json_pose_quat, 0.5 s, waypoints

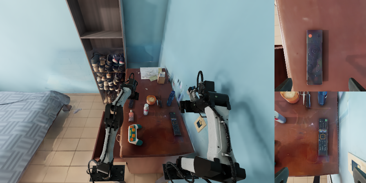R 270 -274 305, 45 1 -89, -3 -100 -2, 94. L 540 79 100, 40 -7 -91, -14 -99 1, 82. Camera -96 43 839, 70 -1 -72, -2 -100 0
{"right": {"position": [0.270, -0.274, 0.305], "rotation": [0.007, -0.973, 0.016, -0.232], "gripper": 0.094}, "left": {"position": [0.540, 0.079, 0.100], "rotation": [0.020, 0.976, -0.069, 0.207], "gripper": 0.082}}

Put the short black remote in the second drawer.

{"left": {"position": [0.546, 0.089, 0.081], "rotation": [0.014, 0.976, -0.073, 0.205]}}
